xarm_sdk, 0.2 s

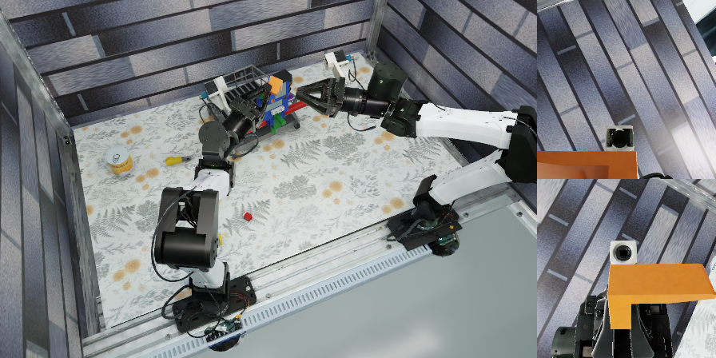R 264 -29 348, 49 87 8, 43 -17 -89, 26. L 299 44 354, 40 -84 37, -45 18 88, 14. Camera -344 303 955, 55 -22 -81, -38 -92 0
right.set_servo_cartesian([263.7, -29.1, 348.1, -85.1, -27.1, -31.9])
right.set_gripper_position(234)
left.set_servo_cartesian([298.8, 44.0, 354.3, 67.0, -17.6, 32.8])
left.set_gripper_position(125)

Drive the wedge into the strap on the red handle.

right.set_servo_cartesian([268.4, -22.3, 349.8, -84.9, -27.5, -32.5])
right.set_gripper_position(231)
left.set_gripper_position(72)
